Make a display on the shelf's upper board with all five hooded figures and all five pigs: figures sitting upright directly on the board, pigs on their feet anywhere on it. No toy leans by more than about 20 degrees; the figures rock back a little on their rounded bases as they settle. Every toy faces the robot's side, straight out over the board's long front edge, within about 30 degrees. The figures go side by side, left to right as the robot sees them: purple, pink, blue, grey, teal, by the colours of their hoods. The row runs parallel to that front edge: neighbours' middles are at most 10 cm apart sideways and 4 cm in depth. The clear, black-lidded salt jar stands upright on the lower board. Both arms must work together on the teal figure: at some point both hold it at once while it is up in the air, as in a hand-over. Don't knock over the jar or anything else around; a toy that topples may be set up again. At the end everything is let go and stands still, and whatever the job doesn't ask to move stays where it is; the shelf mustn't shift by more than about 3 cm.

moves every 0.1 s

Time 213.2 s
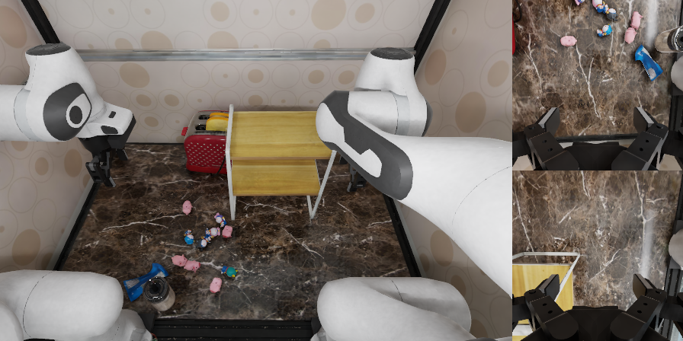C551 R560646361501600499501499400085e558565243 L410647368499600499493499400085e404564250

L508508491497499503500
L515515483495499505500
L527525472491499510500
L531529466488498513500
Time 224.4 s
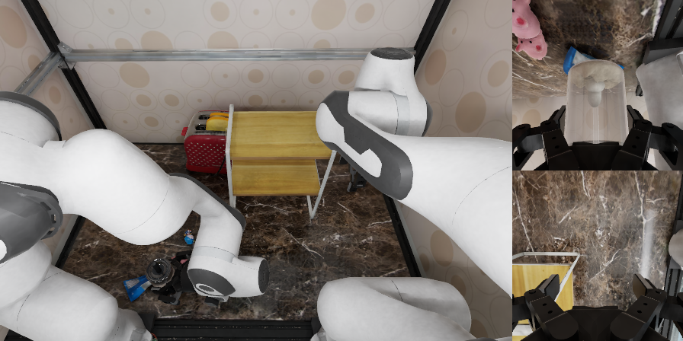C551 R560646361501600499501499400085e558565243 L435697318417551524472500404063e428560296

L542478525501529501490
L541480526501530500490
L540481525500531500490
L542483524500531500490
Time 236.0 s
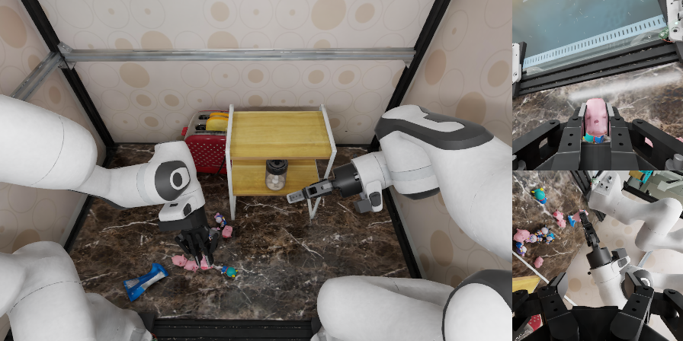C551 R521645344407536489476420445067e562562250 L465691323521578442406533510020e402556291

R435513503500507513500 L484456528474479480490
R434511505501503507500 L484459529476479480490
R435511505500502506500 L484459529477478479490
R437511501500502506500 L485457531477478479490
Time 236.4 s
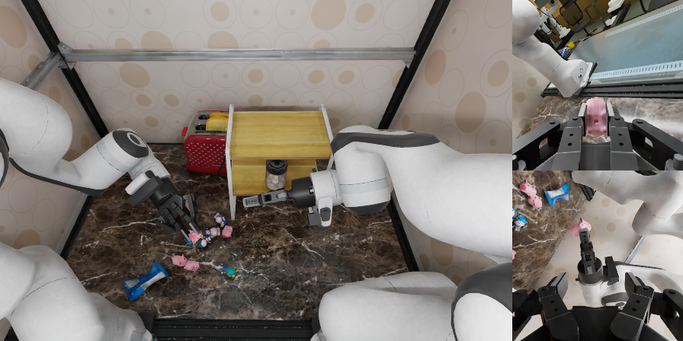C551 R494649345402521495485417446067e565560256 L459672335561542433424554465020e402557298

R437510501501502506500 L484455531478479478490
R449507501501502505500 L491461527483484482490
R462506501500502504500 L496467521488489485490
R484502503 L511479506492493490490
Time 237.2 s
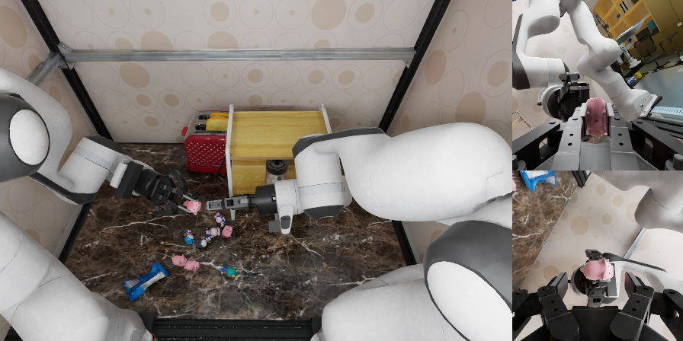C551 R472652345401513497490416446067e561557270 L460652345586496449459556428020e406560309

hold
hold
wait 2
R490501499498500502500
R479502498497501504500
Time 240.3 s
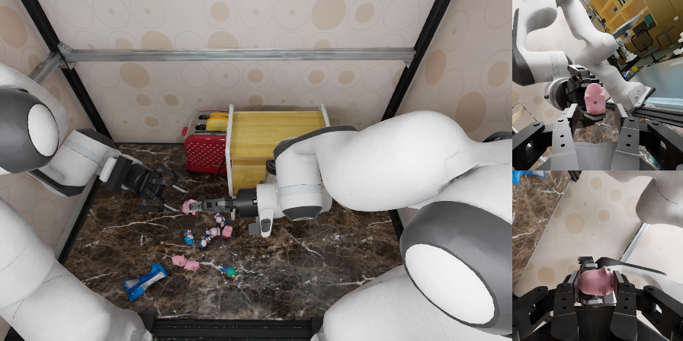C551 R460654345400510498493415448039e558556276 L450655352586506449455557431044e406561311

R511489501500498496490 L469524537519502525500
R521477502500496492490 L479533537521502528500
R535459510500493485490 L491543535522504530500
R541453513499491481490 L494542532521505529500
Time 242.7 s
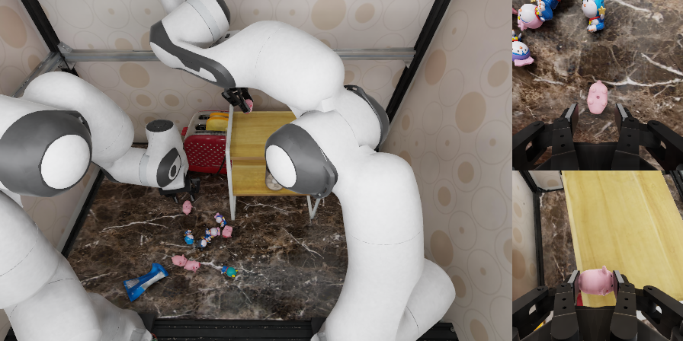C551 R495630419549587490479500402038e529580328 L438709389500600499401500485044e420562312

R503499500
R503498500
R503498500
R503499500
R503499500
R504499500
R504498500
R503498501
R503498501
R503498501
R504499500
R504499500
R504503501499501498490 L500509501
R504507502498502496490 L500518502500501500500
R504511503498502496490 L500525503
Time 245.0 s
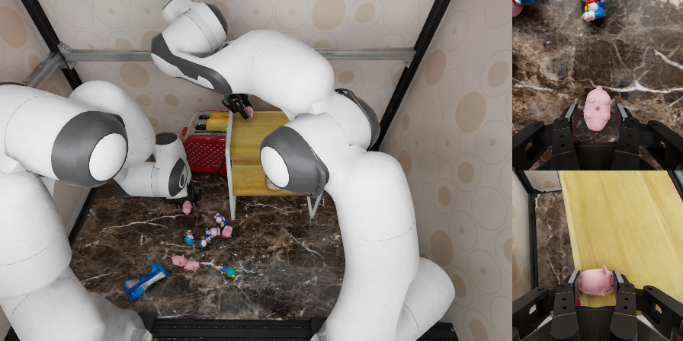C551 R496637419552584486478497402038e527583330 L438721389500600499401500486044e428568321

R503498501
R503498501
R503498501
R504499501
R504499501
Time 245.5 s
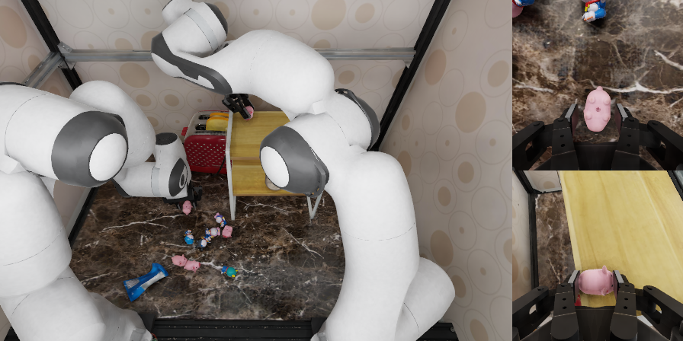C551 R496637419552584486478497402038e527583330 L438721389500600499401500486044e428568321

R503499500
R502499500
R502498500
R502498500
R502498500
R502499500
R502499500
R502499500
R502499500
R502499500
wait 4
R500499500500500499534 L500500500500501500460
R500499500500500500534 L500500500500501500460
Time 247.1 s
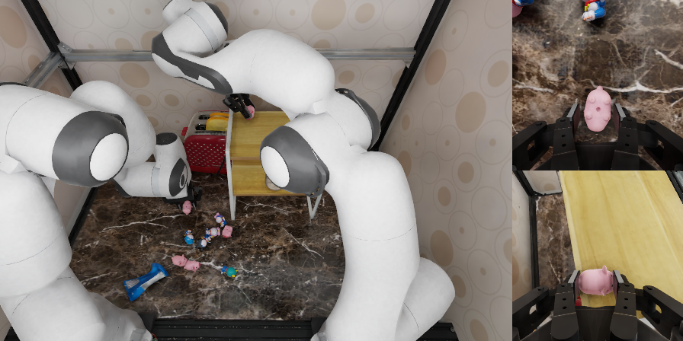C551 R497636419553584486478498403042e527583330 L438721389500600499401500486035e428568321

R500499500500500500534 L500500500500500500460
R499500500500500500525 L500499500500500500470
R499500500500500500517 L500499500500500500479
R499500500500500500507 L500499500500500500480
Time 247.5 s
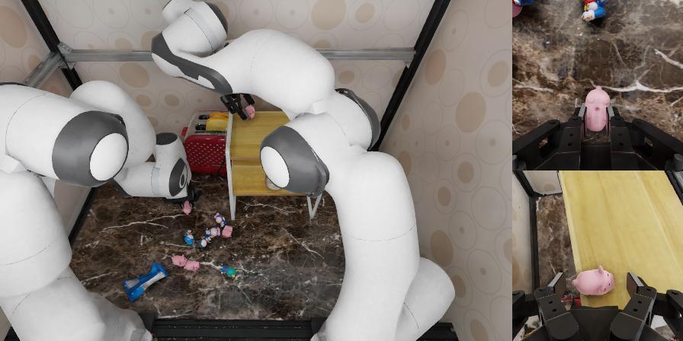C551 R497636419553584486478498403071e527583330 L438721389500600499401500487020e428568321

R495492502 L500485500500500500480
R490483503 L500470500500500500480
R488478503500500501500 L502449497498488491490
R490480502 L503440494495476482490
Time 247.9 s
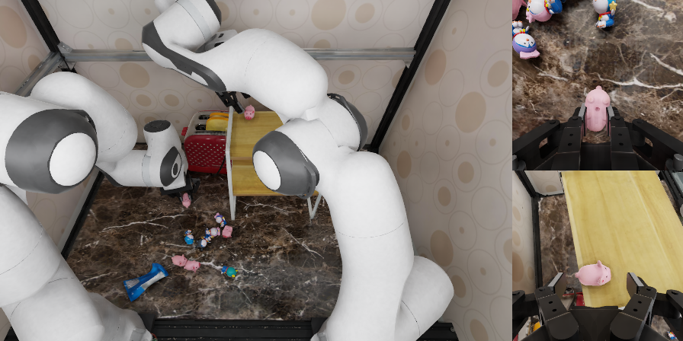C551 R493629420552584487478498403071e525586332 L439707390509600499404508474020e419562312

R501471500501500509500 L504439494492472477490
R509460497502500516500 L508444493489472477490
R523448489502499527500 L512450494485473479490
R530448483502498531500 L512452494483473480490
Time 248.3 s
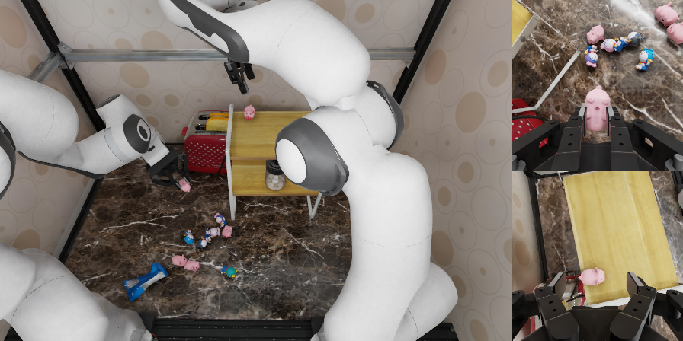C551 R498610417527596491479496402071e535575324 L443683387542591492430526434020e404557298

R531456478499498535500 L510454495480474481490
R531458473496497537500 L510455494479474482490
R523469462493497536500 L510458493476476483490
R519478451492498533500 L511458494475477484490
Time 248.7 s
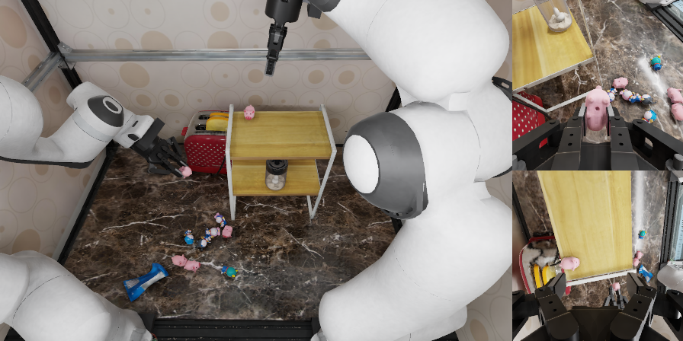C551 R510593404477596486488482402071e553560303 L447665385567573486467512406020e398557292

R505493447491499527500 L511460493473478485490
R499500454492499523500 L511461494472478487490
R490513470494500517500 L512462492470479487490
R485521481496501513500 L513462492470480488490
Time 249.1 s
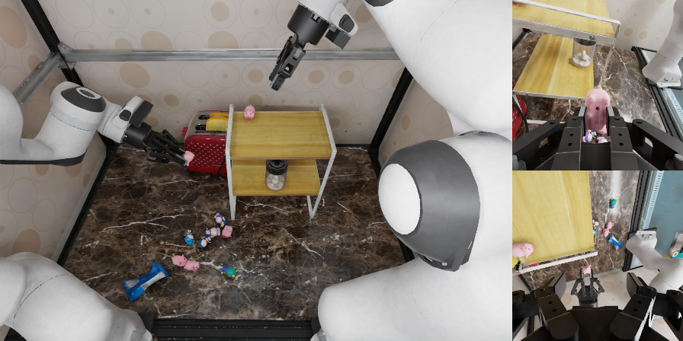C551 R509595387449583476495470405071e558557287 L452649383584552484498473404020e395557289

R488515493499500507500 L514465492469481488490
R495504497 L516466491469482489490
R500496501 L519468491468483489490
L522468491468483489490
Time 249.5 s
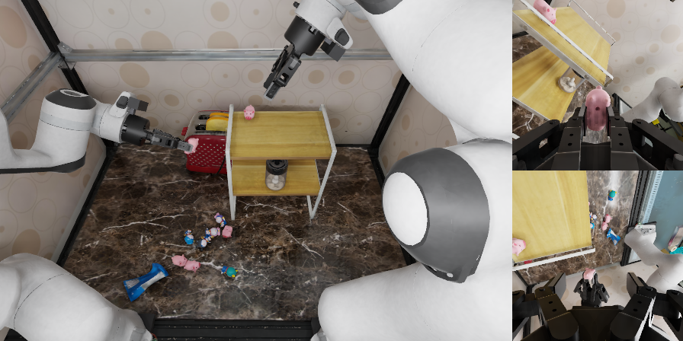C551 R507597386446581476497470405071e558556284 L457636381593534488513436425020e393557284

L527470493467484488490
L529473495467485488490
L533474498467487487490
L536474500467487487490
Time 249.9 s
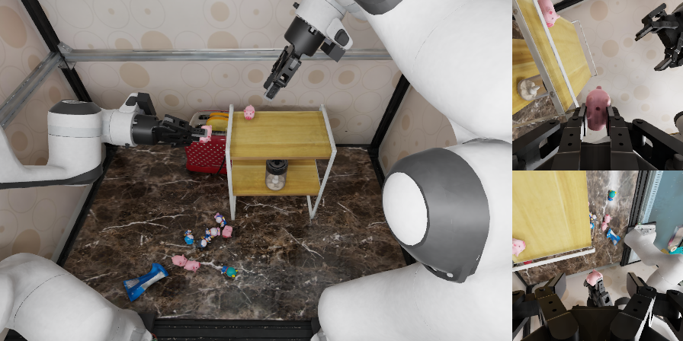C551 R507597386446581476497470405071e558556284 L471623379599511499510404475020e390558277

L539473501467489486490
L541472502467490485490
L546470504467492483490
L549471506468493483490
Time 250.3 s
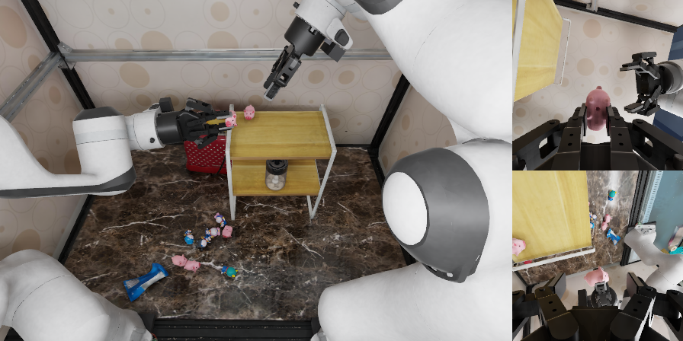C551 R507597386446581476497470405071e558556284 L488611380599491512488404524020e390558275

L542477506477496486490
L534485507484497490490
L516494506492499495490
L505498501
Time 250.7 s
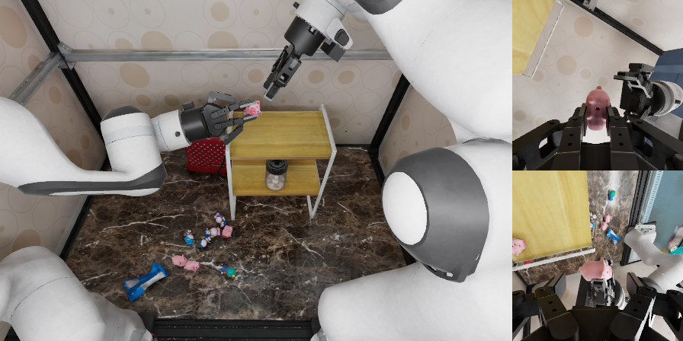C551 R507597386446581476497470405071e558556284 L500606382597483518477412542020e393557278

L497499499
L498499498
L500500497
L500500498
L500500498
L500499498
L500499498
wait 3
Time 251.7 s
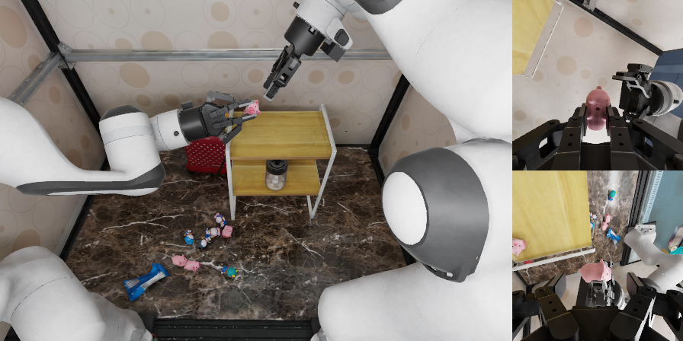C551 R507597386446581476497470405071e558556284 L499605382597483518477412542020e392557278

hold
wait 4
R495505498498501500500
R489511497496502499500
R486515496497501499500
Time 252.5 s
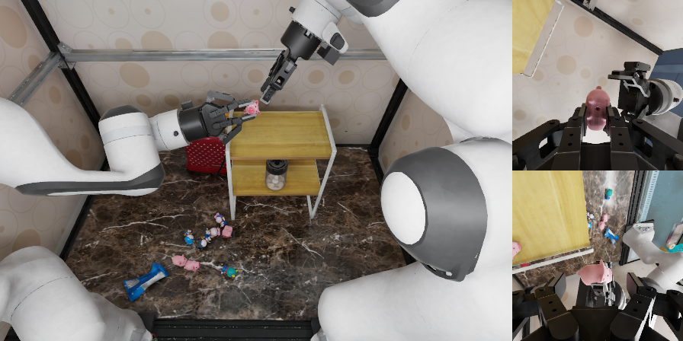C551 R504600385446580474496466406071e557556285 L499605382597483518477412542020e392558278

R488514496
R492511495
R494510495
R494509496
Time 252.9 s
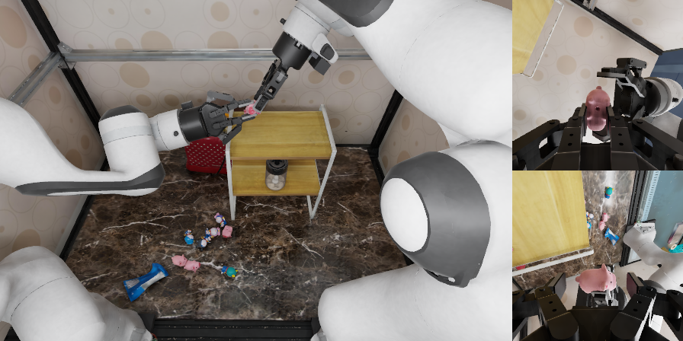C551 R501605384446580474495466406071e557556284 L499605382597483518477412542020e392558278

R494508496
R497505497
R499501498
hold
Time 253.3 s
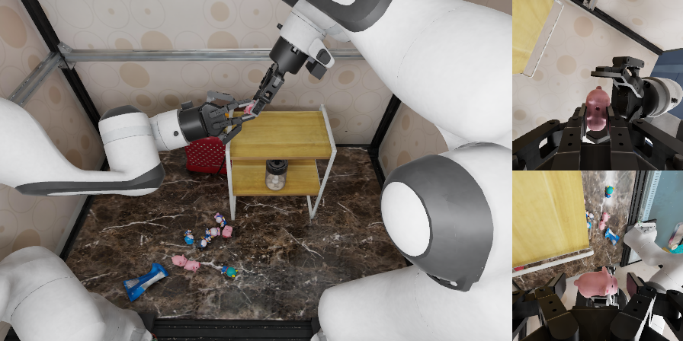C551 R499606383446580474495466406071e557556283 L499605382597483518477412542020e392558278

hold
hold
R501500499500500500460
R501500499500500500460
R500500499500500500460
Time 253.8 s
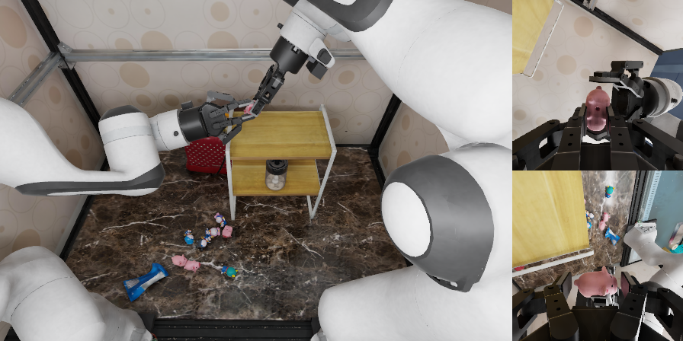C551 R499606383446580474495466406053e557556283 L499605382597483518477412542020e392558278

R500500499500500500460
R500500499500500500460
R500501499499500500461
R500501499499500500461
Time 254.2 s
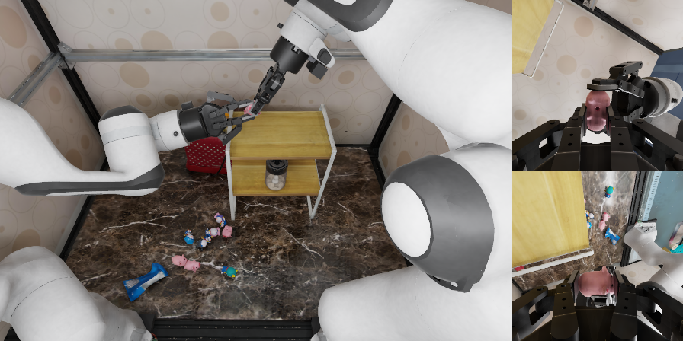C551 R500606383446580474495466406039e557556283 L499605382597483517477412542020e392558278

R500501499500500500461
hold
hold
L500500500500500500524
L500500500500500500524
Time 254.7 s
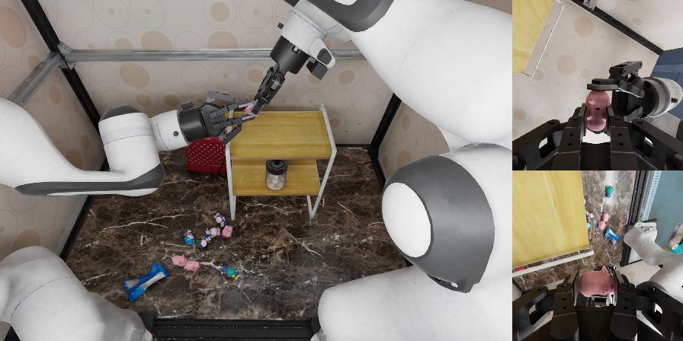C551 R500606383446580474495466406039e557556283 L499605382597483517477412542025e392558278

L500500500500500500524
R500499500 L500500500500500500515
R500498501 L488503497499500500506
L475506494
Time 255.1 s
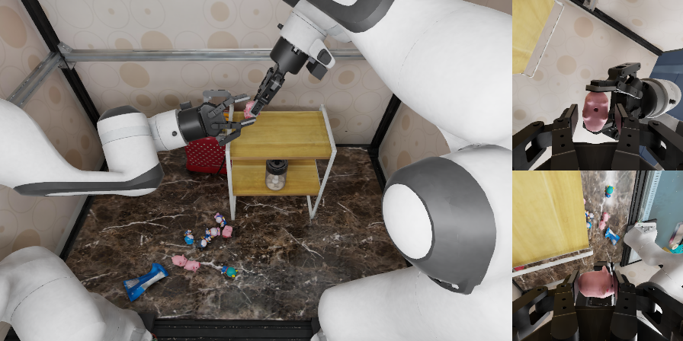C551 R499606383446580474495466406039e557556283 L497606382597483518477413543044e391558277

L470511488502501503500
L476513483504502506500
R508498511501499492490 L481525474508506514500
R515496522503498485490 L478535466511508520500
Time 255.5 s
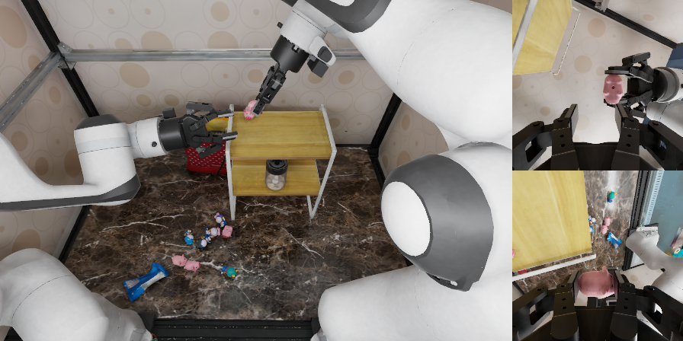C551 R501606384449582475494467406039e557556283 L488612376599492514487408537044e387560270

R521499537506495474490 L474543461514513524500
R523507543508494467490 L476544459517516525500
R521514545509494463490 L478545463519520525500
R518516542508494463490 L478543465519522523500
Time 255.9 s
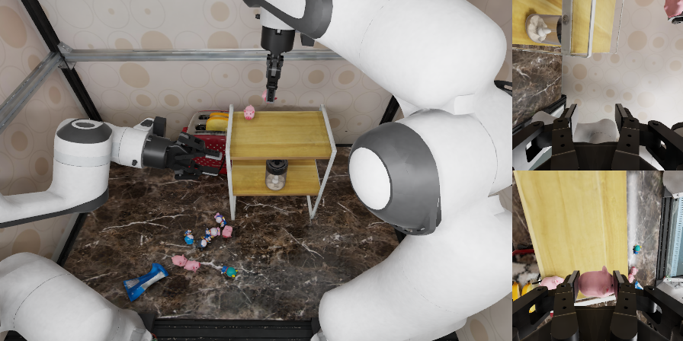C551 R510609400491598482490481402039e552559300 L478630360596526494526404510044e385563261

R518518537507494462490 L479542469519524521500
R515518535507494462490 L480542473520525519500
R512525530507493463490 L481544478519526517500
R512530527506493464490 L480546482519527517500
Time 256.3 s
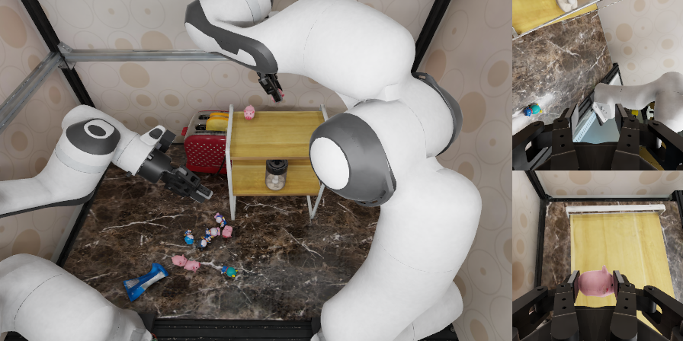C551 R518620415552585494494496400039e542567316 L468651347576559472548421462044e388562262

R509532517504494472490 L480548487519528516500
R505530510503496480490 L482548490518528515500
R504513502502498491490 L483552492517529515500
R502502501501499497490 L483555493517530515500
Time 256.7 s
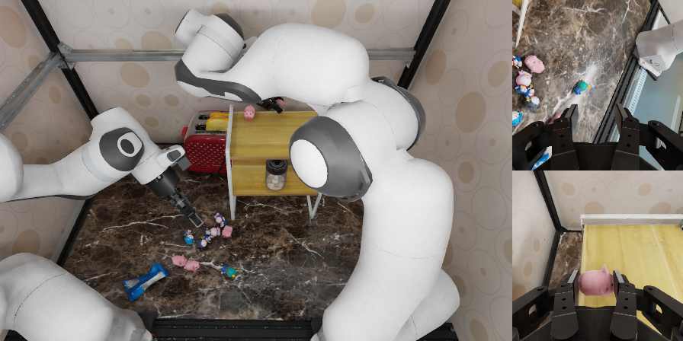C551 R519630418571570499499500400039e537571321 L460671343547581465537447424044e393559269

R501496501 L483557491515530516500
R502498500 L483560489513529516500
L486560488511527515500
L489559487509525514500
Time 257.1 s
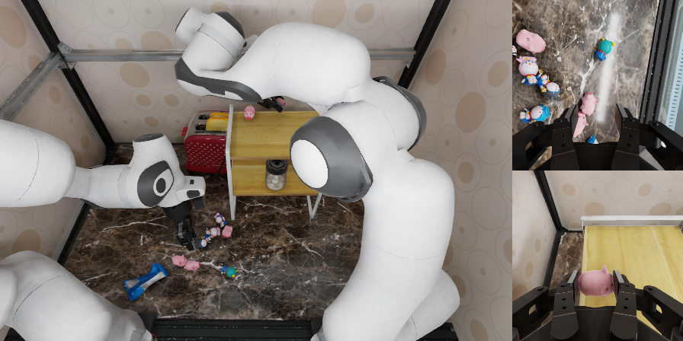C551 R519629419571570499499500400039e537571320 L454692339517593469513466407044e401556279

L493547488505518511500
L497536491503512508500
L498516497501506504500
L499505499
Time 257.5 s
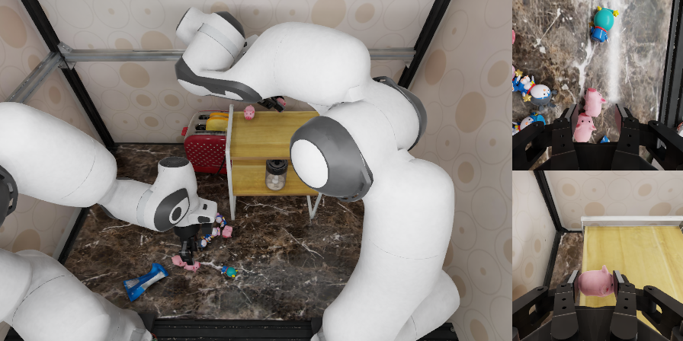C551 R520629419571570499499500400039e537571320 L452708335500596472497472404044e411557291

L500498501
hold
hold
hold
hold
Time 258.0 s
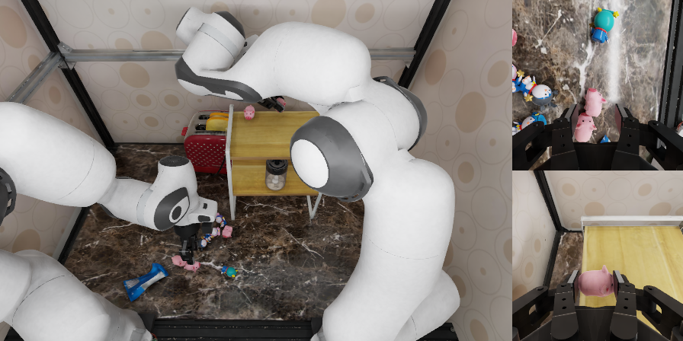C551 R520629419571570499499500400039e537571321 L452707336500596472497472404044e411557291

hold
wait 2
R498505500499500499490 L499509498499500500506
R496511501498499498490 L498518496499500499506
R496515502497499498490 L499525495
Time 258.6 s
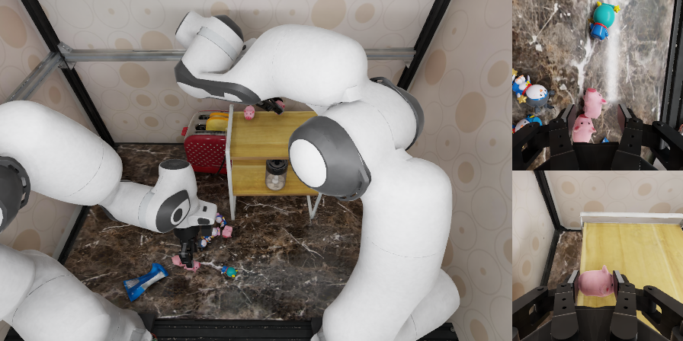C551 R519632418572569498500498400039e536572321 L451712335500596471497471404050e414557294

R497514503 L501525494
R499509502 L502520494
R499507501 L502518495
R500505501 L501510497
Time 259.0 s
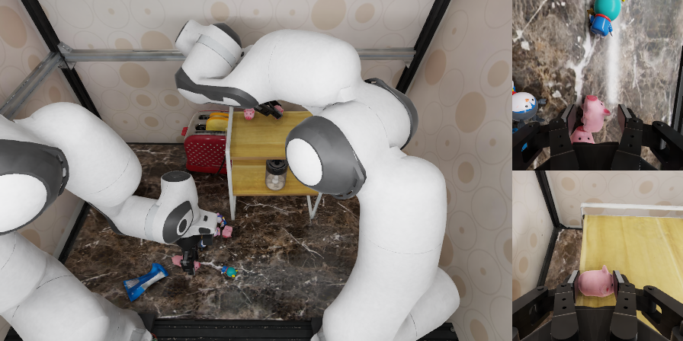C551 R518636419572569498500497400038e536573323 L451719333500596471497471404050e420559302

R500502501 L501503499
L501499500
L501499500
hold
hold
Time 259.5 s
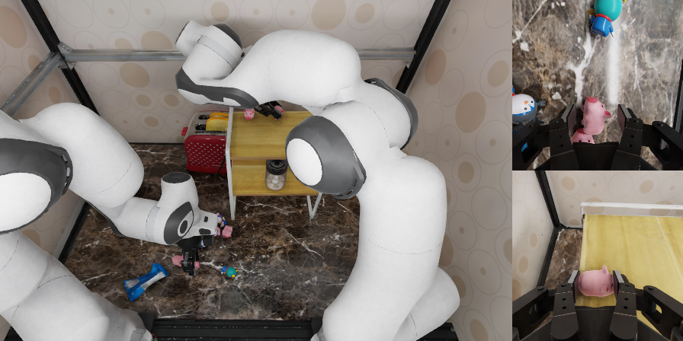C551 R518636419572569498500497400038e536573323 L452720332500596471497471404050e420560302

R500500501500500499533 L500500499500500500460
R500500500500500499533 L500500499500500500460
R500500500500500499533 L500500499500500500460
R500499500500500500525 L500499499500500500463
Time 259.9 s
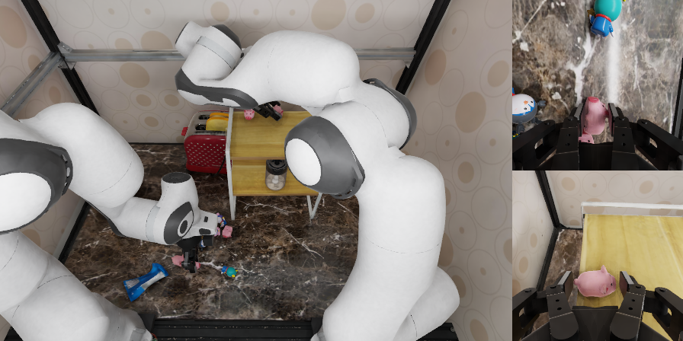C551 R518636419573569498500497400060e535573323 L452720332500596471497471404023e420559302

R500499500500500500516 L500499499500500500473
R500499500500500500507 L500499500500500500481
R492490500 L500486500500500500481
R483481500 L500472500500501500481
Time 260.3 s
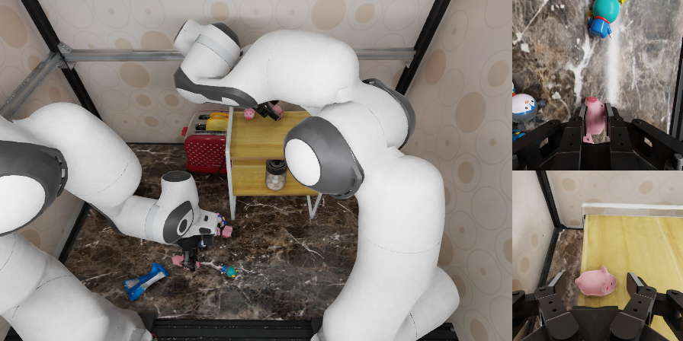C551 R516634419573569498500497400071e535573323 L452717332500596471497471404019e417559298

R482472494496501503500 L504452502499492495490
R488472490493501507500 L507443503498483490490
R504470475488503518500 L517442505496477485490
R513468461485504525500 L526444507494474484490
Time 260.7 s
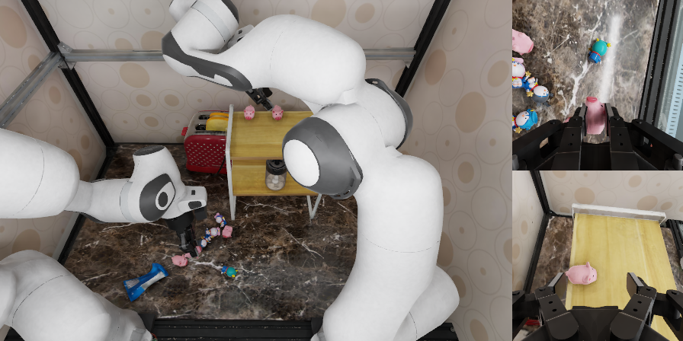C551 R513622412559580487499485401071e536572321 L458693335523593470518466408019e400557277

R522469449484505531500 L534450510490472484490
R523476450485503533500 L535453512488470484490
R522485451487501535500 L535458512487469485490
R522485452490500536500 L535460511487469486490
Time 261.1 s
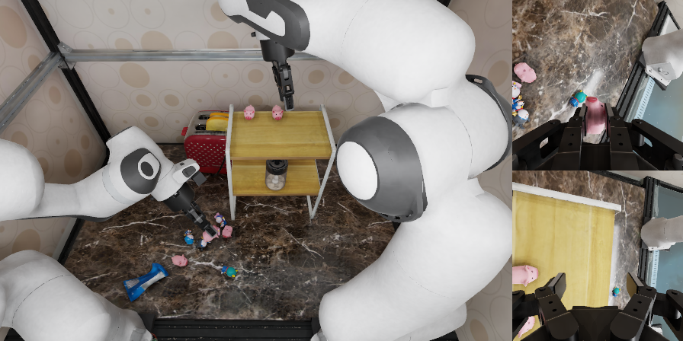C551 R522611392514594468509467406071e551561302 L472674340555579473546444431019e393559268

R519486449494498537500 L535461509486469486490
R519489447497496537500 L535460510486469486490
R516497444500494536500 L535459509487468486490
R513501441502493536500 L536458508487468487490
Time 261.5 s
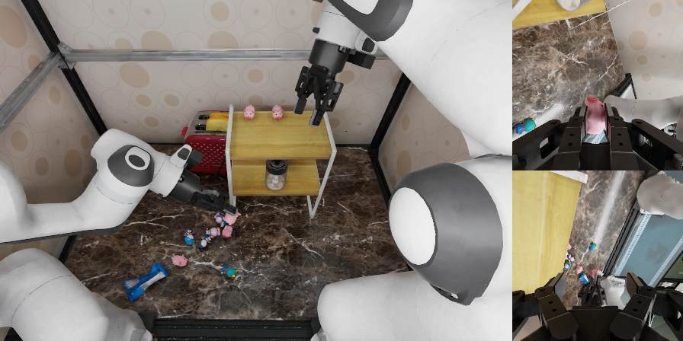C551 R528606372472589465529473408071e558556279 L485659344577563486556424466019e387561262

R502511447503493531500 L537454506488469485490
R495519454503494526500 L536453506489470484490
R484525470503495519500 L534453505491472484490e493508485
R482524481502497514500 L534454504492475484490e501504489
